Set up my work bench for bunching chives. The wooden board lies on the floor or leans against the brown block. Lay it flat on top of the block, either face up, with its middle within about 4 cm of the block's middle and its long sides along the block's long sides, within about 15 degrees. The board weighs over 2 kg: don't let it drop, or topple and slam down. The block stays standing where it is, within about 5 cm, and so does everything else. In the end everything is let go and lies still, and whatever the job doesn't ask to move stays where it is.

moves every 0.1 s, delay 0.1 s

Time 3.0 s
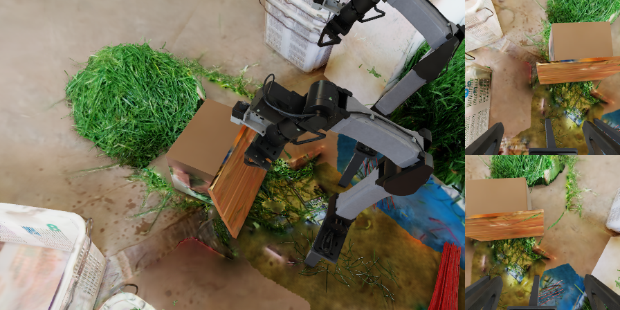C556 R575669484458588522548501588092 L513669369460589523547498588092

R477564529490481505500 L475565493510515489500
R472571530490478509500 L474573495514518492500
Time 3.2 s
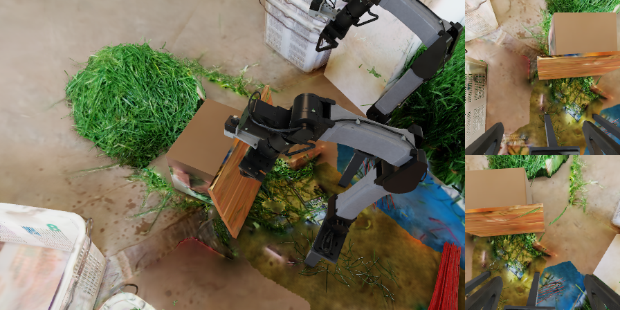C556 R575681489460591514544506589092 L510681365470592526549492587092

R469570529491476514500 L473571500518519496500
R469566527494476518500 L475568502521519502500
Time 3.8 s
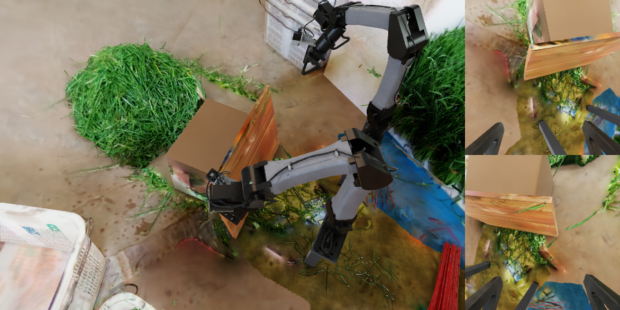C556 R568721501448584485518528594092 L502721360486584552560466572092

R477566515497482526500 L479566504523512516500
R480566512497484527500 L482566504523511518500
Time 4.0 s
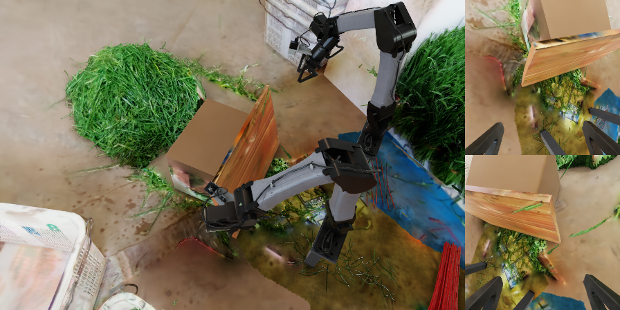C556 R565734504443579478509533594092 L500734359486579560564461566092

R482567509497486528500 L483566505523510520500
R485566505497488528500 L485565505522508521500
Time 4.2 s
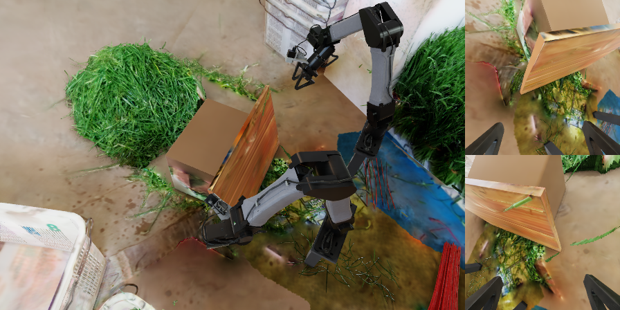C556 R564748506437573471500537593092 L499747359485572568568458560092

R486564505497489528500 L487565505522507522500
R486561508498491529495 L489564506521506523500
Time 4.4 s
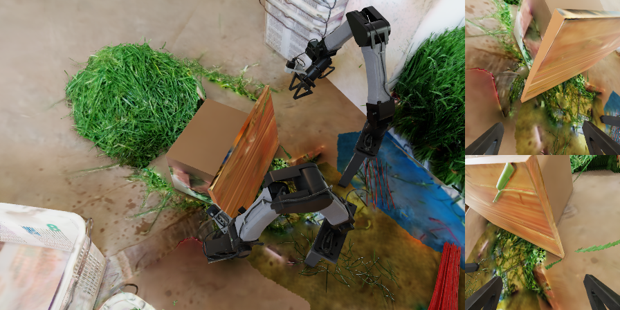C556 R564762504433565465492541591092 L498761359482565574572457554092

R486559509499493530495 L491564506521506523500
R490560503502495530500 L489562505519505526500
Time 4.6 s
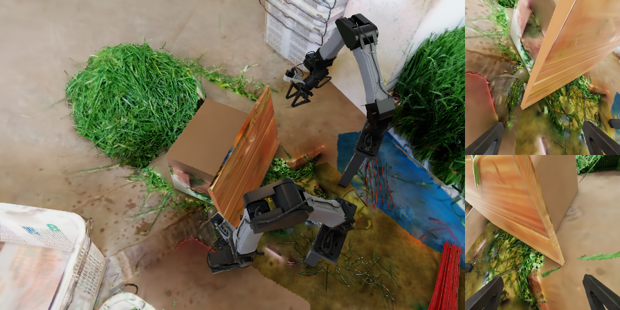C556 R563775506428558461484541590088 L500775360481557580575456549092

R494561497504497531500 L489561503517504529500
R497558493507498530500 L496557504515503529500
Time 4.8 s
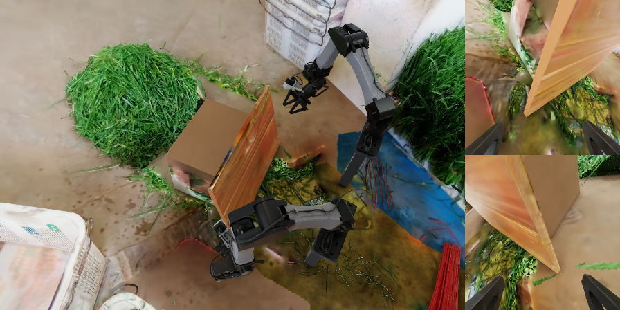C556 R563788505423550460478538590088 L499788360477549584580461545092

R498554494510498529500 L501554505514503528500
R498541495510499526500 L503542505512503525500
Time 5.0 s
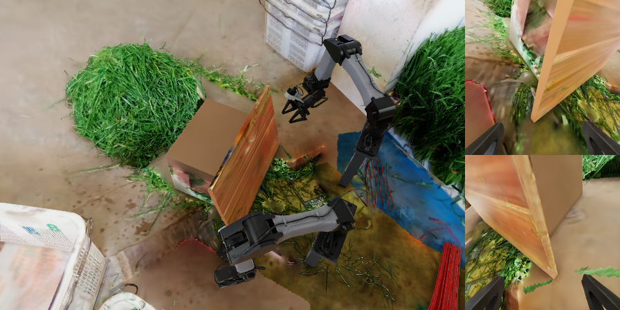C556 R563801503419543460473533591088 L500800360473543586585468543092

R498531497510499524500 L502533504511502523500
R498516498506500519500 L501517503510502518500
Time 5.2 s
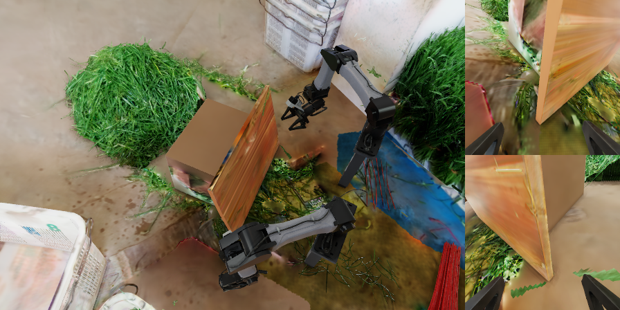C556 R564809502416538462469525592088 L501808361470538588588476541092

R498508498503501516500 L502509503509501513500
R499498498500501512500 L502499503508501508500
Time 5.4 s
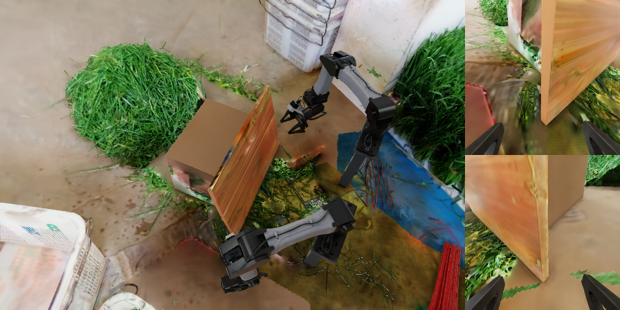C556 R564812502414535463467519593088 L500811361468534588590482540092

R499494498498501509500 L503495503508501505500
R499492498497501508500 L504494503507500502500
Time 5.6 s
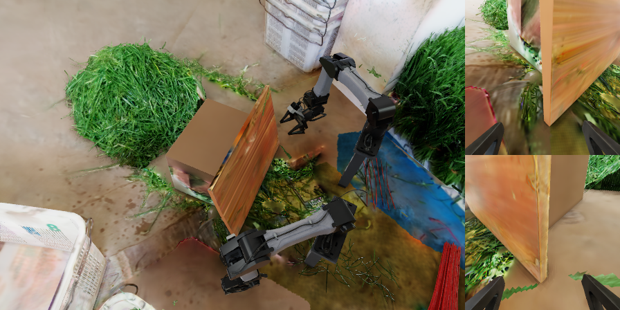C556 R563813503413534463466516593088 L500812361467533589591485539092

R500492497496502507500 L506494504507500500500
R500493496495502506500 L508495504507500499500
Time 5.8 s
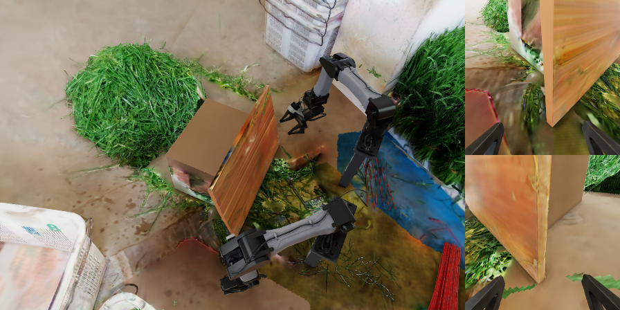C556 R563812503413533463466514593088 L499811360467533588591487539092

R500493495494502506500 L509495504508500498500
R501495495494502505500 L509496504507500498500
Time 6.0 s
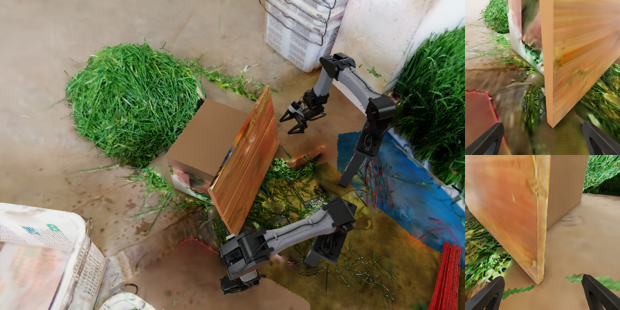C556 R563812503412531464466514593088 L499811361467531589591487539092

R501496495495501503500 L507497504505500498500
R500497496496500501500 L503497502503500498500
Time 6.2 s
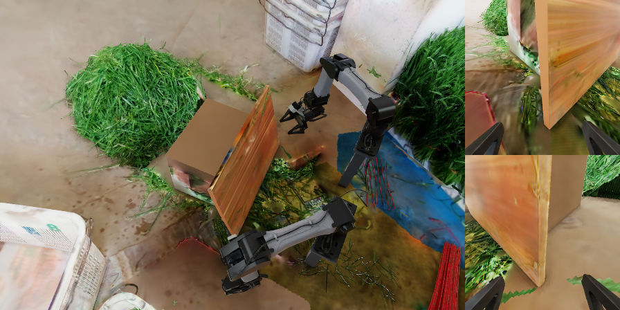C556 R563812502411528464467515593088 L501811361467528590591485538092

R499497498 L501498501
hold
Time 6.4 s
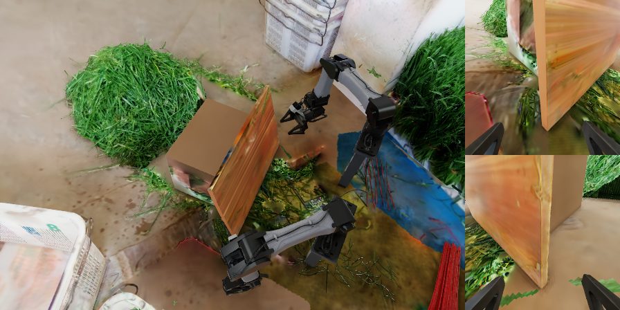C556 R563811502411527463467517593088 L501810362467527590591484538092

hold
hold
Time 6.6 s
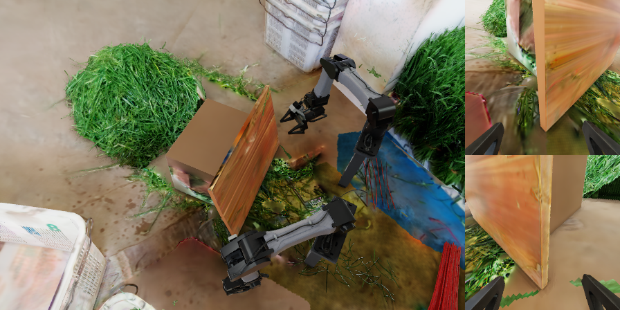C556 R563811502411527463467517593088 L501810362467527591591483538092

hold
hold
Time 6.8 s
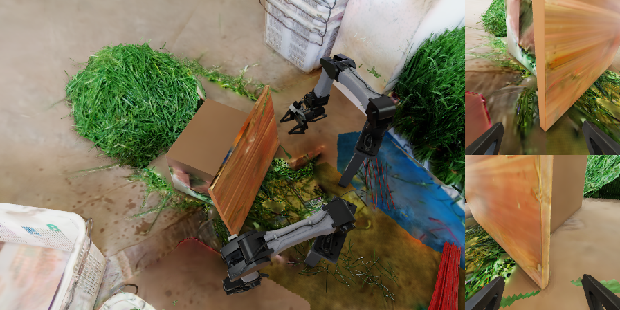C556 R563811502411527463467518593088 L501810362467527591591483538092

hold
R495505496499498499500 L499505509500503500500
R490509492497496499500 L499509519500506499500
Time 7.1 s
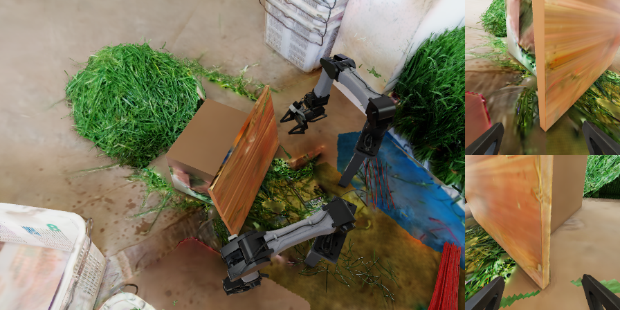C556 R563811502411527463467518593088 L501810362467527591591483538092

R480515483497492499494 L498514533501510497494
R472518470497488499494 L499518547502513495494
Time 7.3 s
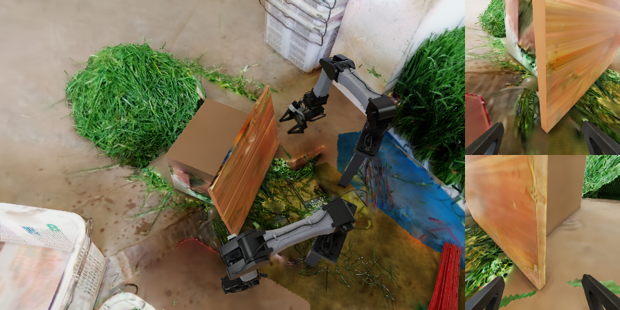C556 R561812503412527461465517592085 L501812365471527592593483534090

R470516466495487499488 L497516545502512496488
R472512470494490499488 L495512538502509497488
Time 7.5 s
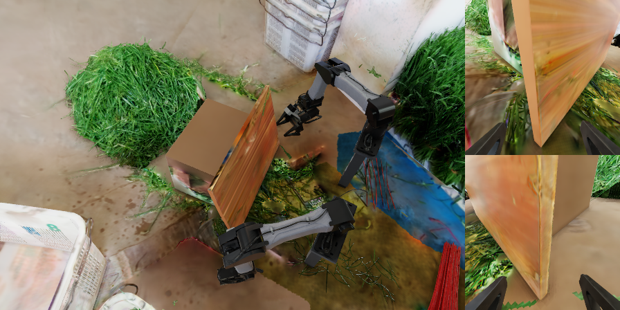C556 R555816497416527454457517589078 L501815374481527594595480525083

R480506481494494499488 L493506524502505499488
R487502488494497499490 L492503515502502500488
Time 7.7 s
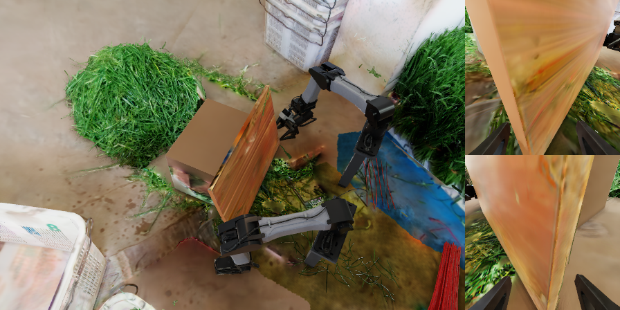C556 R551817493418526449452518586069 L501816379486527595596479520074

R493501495496499499488 L492502506501500501488
R497501498496501499488 L493503502499499501488
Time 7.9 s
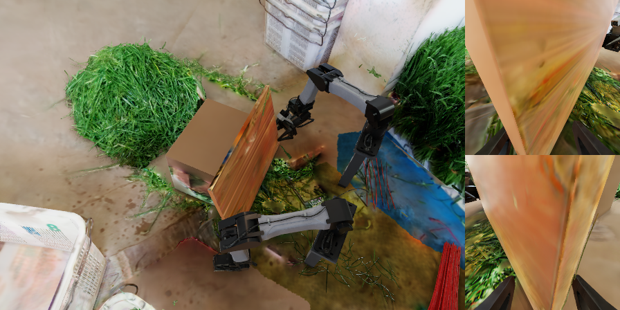C556 R550817493419526448451518585060 L500817380486526595595478520065

R499501497496501499488 L495503501499499501488
R499501497497501499488 L496503501499499501488
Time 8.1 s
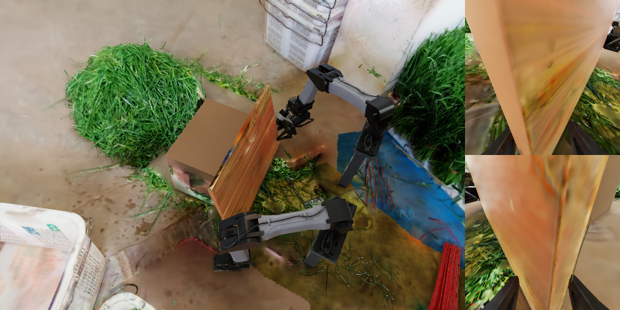C556 R550817493418526448452519585051 L500817380485526595595478521056

R499501497498500499488 L497503501499499501488
R499502497498500499488 L497503501499500502488
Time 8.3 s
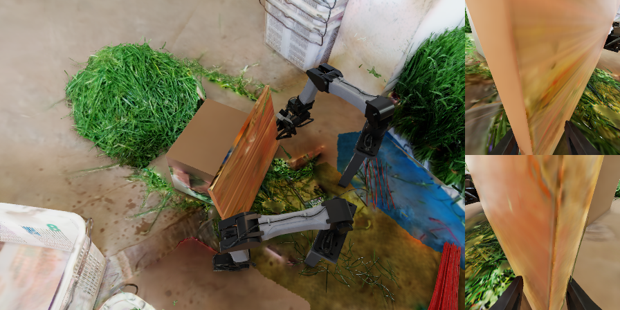C556 R550817493418526448452520585042 L499817380485526595595478521047

R499502497498500500488 L498503501499500502488
R499502497499500500488 L498503501499500502488
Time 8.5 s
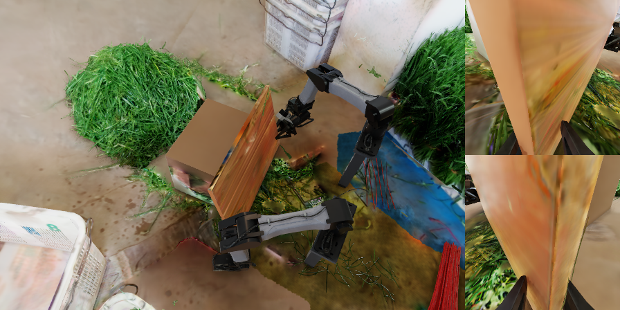C556 R550817493419526448452520585037 L499817380485526595595478521040

R499501497499500500494 L498503501499500501488
R499502497499500500494 L498503501499500501494
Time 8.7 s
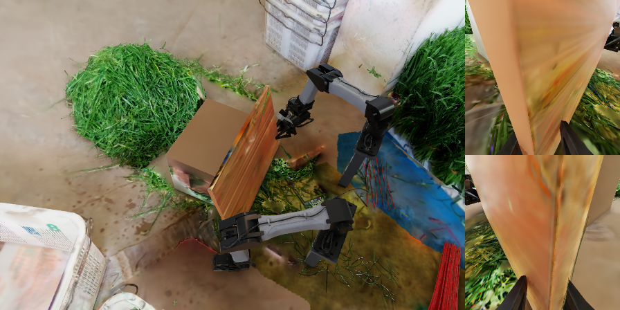C556 R550817493418526448452520585037 L499817380485525596596479521040

R499502497499500500494 L498503501498500500494
R499501499499500500504 L497504500497499500494
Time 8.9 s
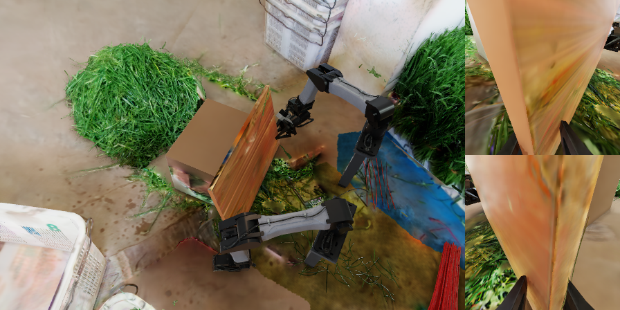C556 R550817493418526448452520585037 L499817380485525596596479521040

R500501500 L496506498496499500504
L497506498496499499500
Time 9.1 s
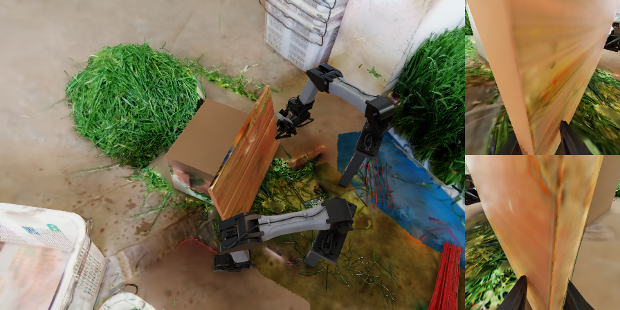C556 R550817493418525448452520585037 L499817380485525596596479521040

L497506499496499499500
L496505498496499500500
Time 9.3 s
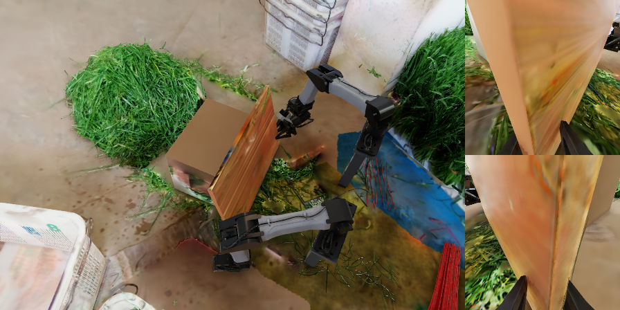C556 R550817493418525448452520585037 L499817380485525596596479521040

L496505498496499500500
L496506499496499499500
L496506499496499500500
L496505499496499500500
L497505498496499499500
L497505499497499499500
L497504499497499499500
L497504499497499499500
L497504499497499499500
L497504499497499499500
L497504499497499499500
L497504499497499499500
L497504499497499499500
L497504499497499499500
L497504499497499499500
R496491501496501503500 L497494502502501500500
R491481501493501506500 L496484505507503502500
R489470501490502509500 L498474507512504502500
R487460500487502511500 L499464509516506502500
R492456496484503508500 L505458508516505498500
R497452493480503505500 L510453506517505493500
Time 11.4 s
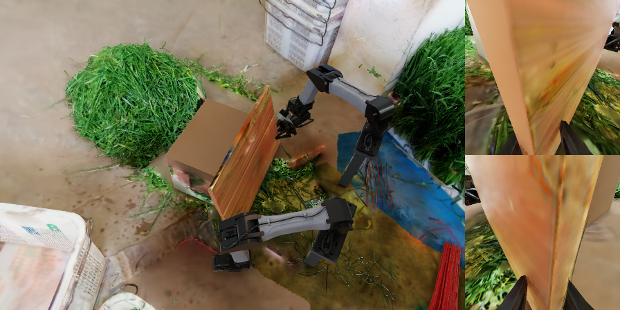C556 R550817493418524448452520586037 L499817380485525596596479521040

R505449489478503498500 L517450503514503487500
R509448485476503493500 L522446501512502482500
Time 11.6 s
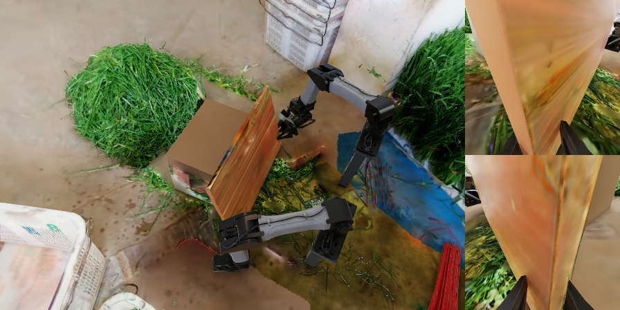C556 R553817491418526449454524585036 L500817379486528595595476521040

R512444485477503488500 L526444499510501478500
R514443485477503486500 L525444499508500476500
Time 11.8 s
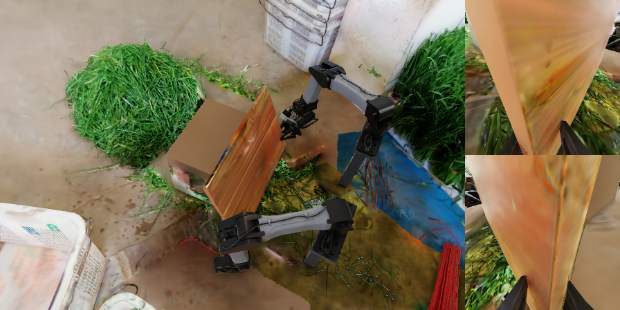C556 R558815489420531448457531585037 L505815377489533594592469522040

R514444485477503485500 L523443499506500475500
R515445485477503484500 L521443498505499474500
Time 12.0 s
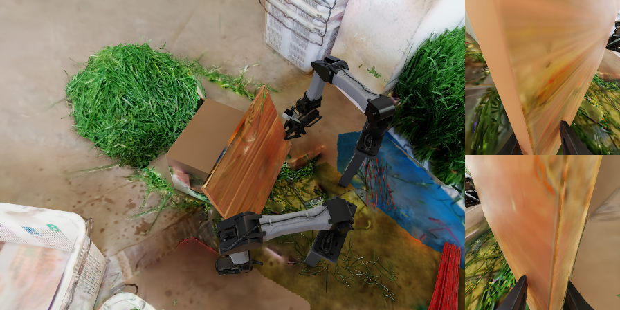C556 R562812487424537447461539584037 L509812375493538592589461523040

R516445484477504483500 L519443498503499474500
R517445484477504481500 L517442498502498474500
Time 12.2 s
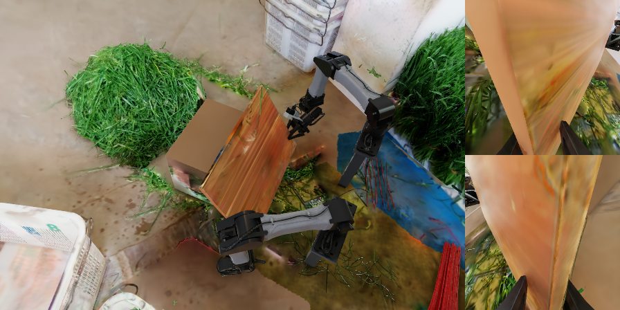C556 R566809486427542446465546582037 L513809373498544590584453525040

R517444484477504479500 L516442498501497474500
R518444485478504478500 L515442498500497474500
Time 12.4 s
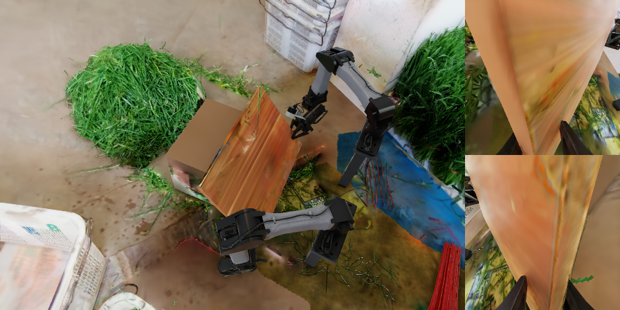C556 R570805484432547444471553580037 L517805371505550587579445527040

R518443485478504477500 L514442498499496474500
R519442484478503475500 L513442498498496474500
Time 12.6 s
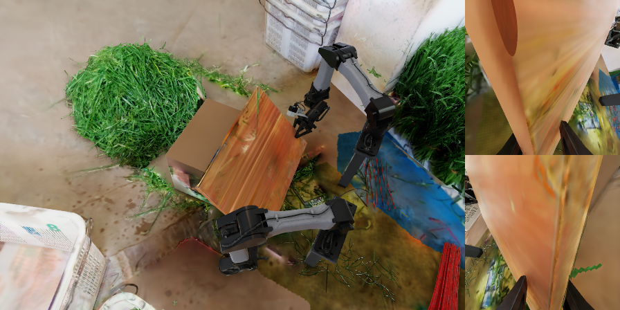C556 R573801482437551442477559577037 L521801370512554583573438530040

R514440488479504477500 L507440499498494476500
R510438492480505478500 L502439501499493478500
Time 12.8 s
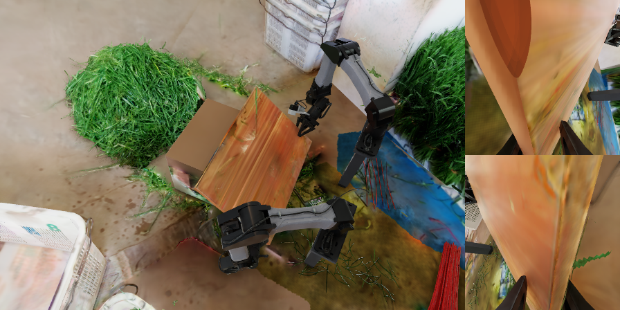C556 R576797481443555439483565574037 L524796368519557580565432533040

R504437497482506480500 L494438503500492481500
R498435500483507481500 L486438505500491483500
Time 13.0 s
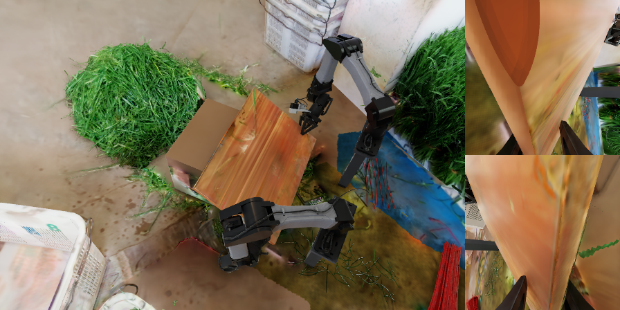C556 R579792480449557436490570571037 L526791367526559577558427537040

R491435505485507483500 L477439508500490486500
R485435510487508484500 L468440510500490490500
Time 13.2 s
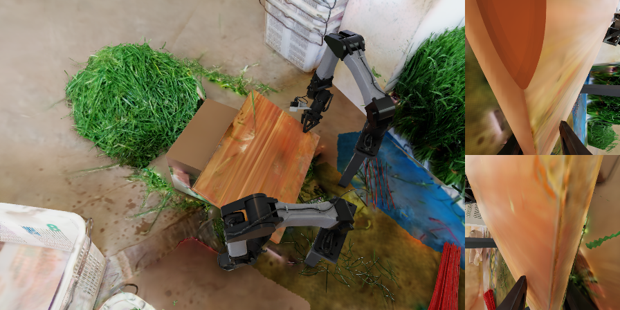C556 R579788479454559434496573568038 L528786366531559574550423540039

R480437513488509486500 L462444512500490492500
R477439515489509487500 L457447514501490494500
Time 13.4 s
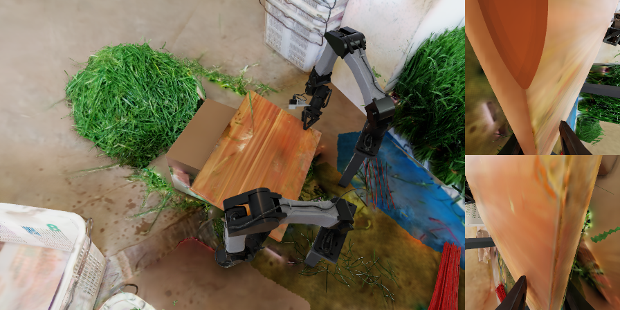C556 R579783480459560431503576565038 L527781366536560572544421543039

R475442515490508488500 L456451515501490495500
R476443515490508487500 L457453515500490495500
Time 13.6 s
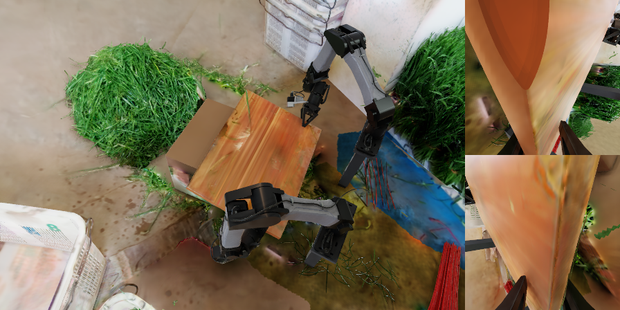C556 R577779481462560430507578563037 L525777367540559570539420546039

R476444513490507487500 L459455516501491495500
R476445511491507488500 L460456517501491496500
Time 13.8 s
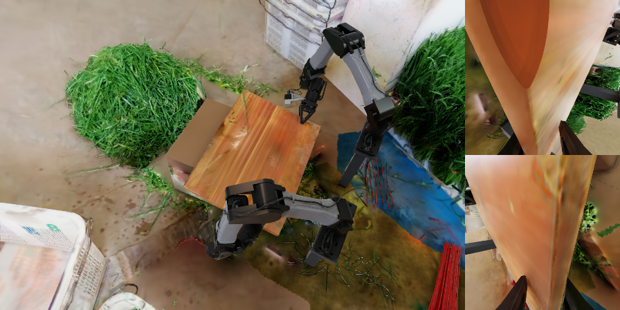C556 R574776482465560428512579560037 L523773368543559568534419548038

R474446511491508492500 L459458519504489499500
R472448510492510496500 L458460521507487502504
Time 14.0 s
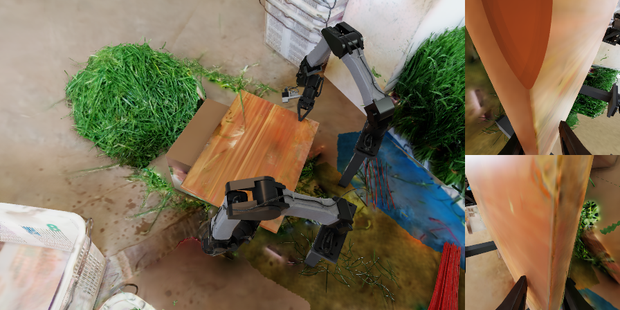C556 R572773483468560426516580558037 L521771369546558567529419550038

R468448510491512500500 L455461524510485505500
R465448510491514504500 L451461527514482507500
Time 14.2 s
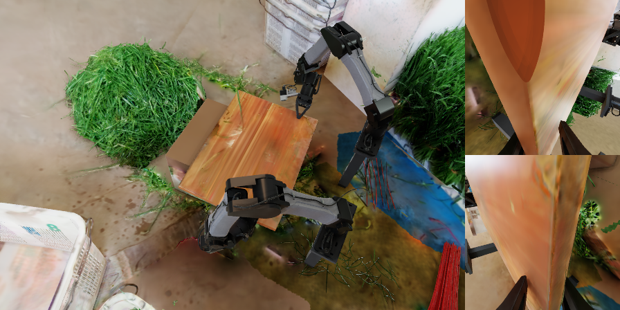C556 R570772484468560426519580557036 L519769370547557567526419552038

R459449513492516508500 L444463530516480511500
R455452513492517511500 L438465532519479514500
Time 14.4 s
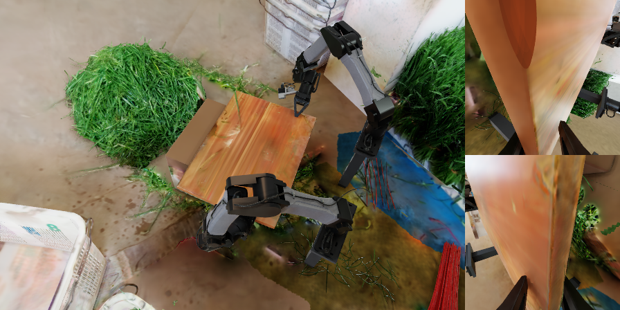C556 R567770486465559427521581555035 L517767371546557569523418552037

R453453514493517514500 L435466534520478516500
R452452514492516515504 L435465534521478516504
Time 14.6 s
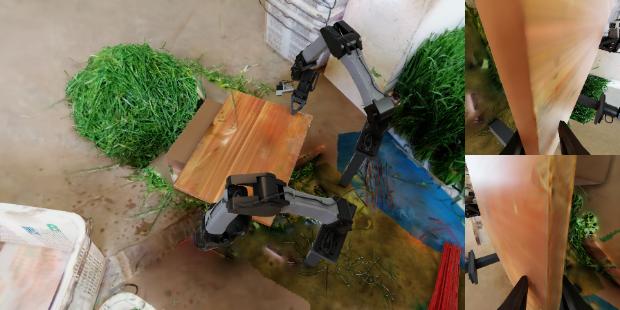C556 R563770489459558430521581555035 L512767373539557572525418551036

R453452513492516516500 L439463534522479515500
R453453512491515516500 L439462534522480515500
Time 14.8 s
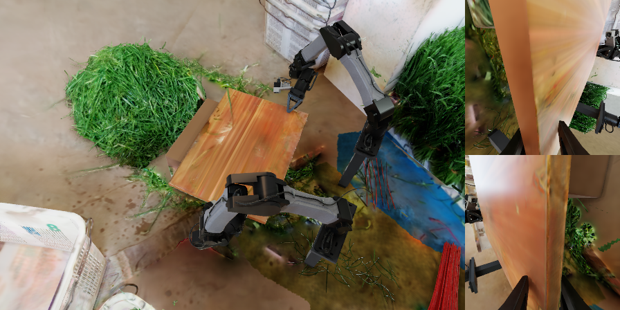C556 R558769492453557433521581555034 L507767376533556576524417551035

R453454511491514517504 L438462533523482516500
R452455511492513518500 L438462534523484517504
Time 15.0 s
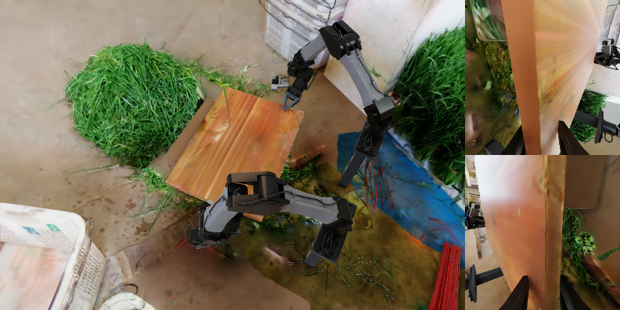C556 R554768494447556436521582554032 L503767378526555580522416550035

R451456510492513519500 L439462533523485518500
R451459510493512520500 L442463533522487518500
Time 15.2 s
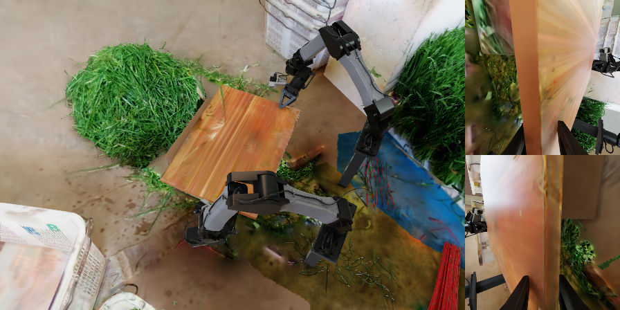C556 R550768496442554439520582553032 L497767380518553583523416549034

R452460510494510520504 L446464532521489518500
R453460509494509521500 L450466530520491518504
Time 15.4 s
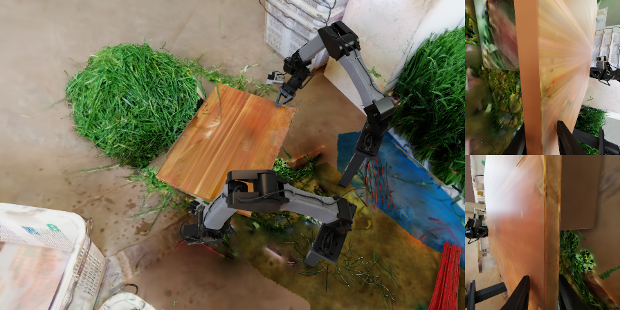C556 R546768499437552443520582553031 L491766382511551585524415548033

R454461508495508521500 L454467529519492518500
R455462508495508521500 L459468528518493517500
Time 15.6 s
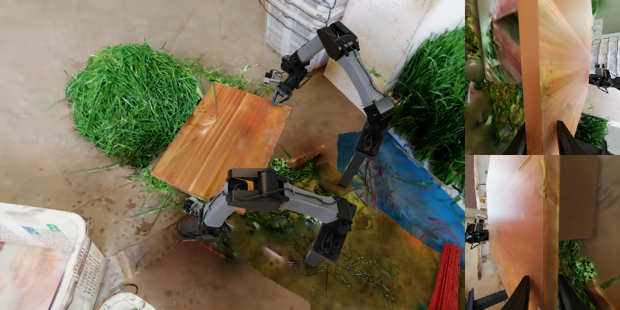C556 R541768501433551446520582553030 L485766385504549587524415547032

R457463506496507521500 L462470527517494518500
R458464505497505521504 L463471527515496518504
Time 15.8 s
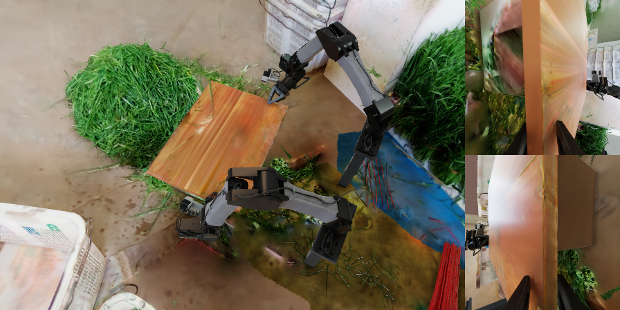C556 R538769503428549450521583552030 L481766386497546589522414545031

R500500500500500500500 L500500500500500500500
R500500500500500500500 L500500500500500500500
